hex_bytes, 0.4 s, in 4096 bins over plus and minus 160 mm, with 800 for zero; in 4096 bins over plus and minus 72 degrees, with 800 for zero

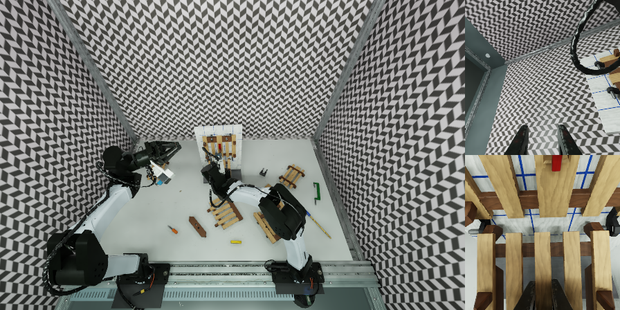R -72 766 534, -6 52 85, 100 1 7, 13. L -203 495 449, 93 -15 35, -1 92 40, 25. Camera 887, -1 77 63, 100 1 0

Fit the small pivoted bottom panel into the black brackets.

7F882F800800800800FFF800800800800800800BA8
